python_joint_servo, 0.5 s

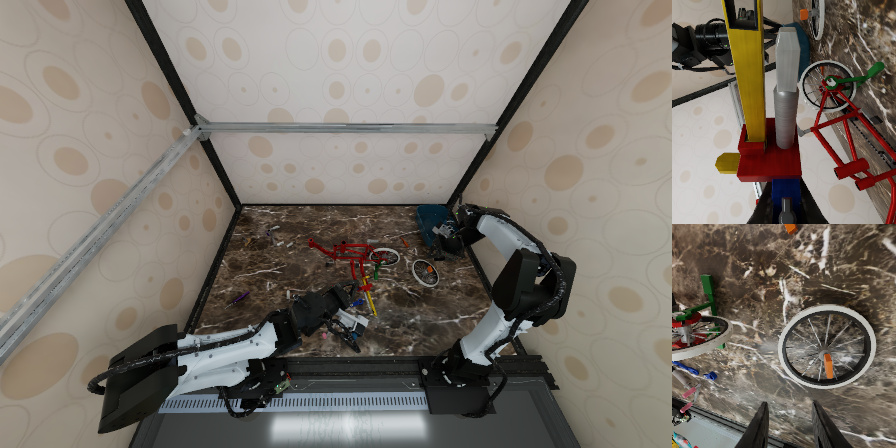R joints -12 106 87 -72 -22 -7, 343 -313 129, 4 38 -92, -9 -92 -38, 32. L joints -63 66 22 35 -15 107, 204 -2 207, 66 -74 -17, 14 34 -93, 13. Camera -55 63 793, 65 -1 -76, -1 -100 1
right.servo_j([-0.205, 1.856, 1.511, -1.264, -0.385, -0.120])
right.gripper.move(0.032)
left.servo_j([-1.107, 1.159, 0.386, 0.602, -0.256, 1.871])
left.gripper.move(0.013)

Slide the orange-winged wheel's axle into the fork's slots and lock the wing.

right.servo_j([-0.237, 1.889, 1.508, -1.271, -0.265, -0.281])
right.gripper.move(0.033)
left.gripper.move(0.000)
